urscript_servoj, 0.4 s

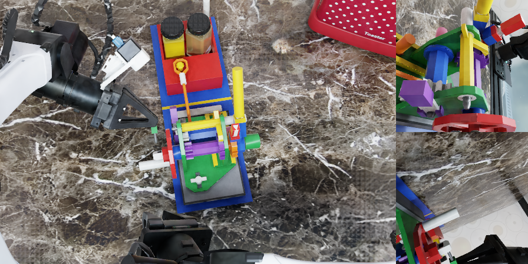R joints 86 90 63 -30 38 -102, 127 66 144, 63 39 -68, -10 90 42, 30. L joints -11 113 79 -67 69 49, 298 85 141, -25 -90 -35, -65 -11 75, 9. Camera 1 -2 853, 36 1 -93, 0 -100 -1
servoj([1.5091, 1.5737, 1.0948, -0.5200, 0.6585, -1.7878]) # right
rq_move(174) # right
servoj([-0.1906, 1.9762, 1.3823, -1.1731, 1.1967, 0.8599]) # left
rq_move(231) # left

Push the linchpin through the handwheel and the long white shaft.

rq_move(172) # right
servoj([-0.1927, 1.9677, 1.3784, -1.1980, 1.2176, 0.8660]) # left
rq_move(255) # left
